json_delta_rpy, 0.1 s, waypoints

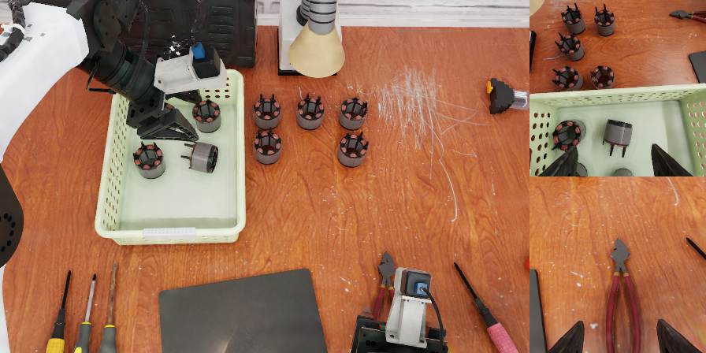R 147 -171 56, 70 -13 -70, -17 -99 1, 61. L 421 103 139, -2 -62 -78, -100 1 1, 65. Camera 1 10 732, 48 -2 -88, -1 -100 2

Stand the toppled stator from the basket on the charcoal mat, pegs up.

{"right": {"position": {"x": 0.4, "y": 0.5, "z": 0.3}, "rotation": {"roll": 0.6, "pitch": 0.4, "yaw": 0.2}, "grip": 0.68}, "left": {"position": {"x": -10.0, "y": 5.1, "z": 5.0}, "rotation": {"roll": -4.0, "pitch": 1.0, "yaw": -8.7}, "grip": 0.72}}
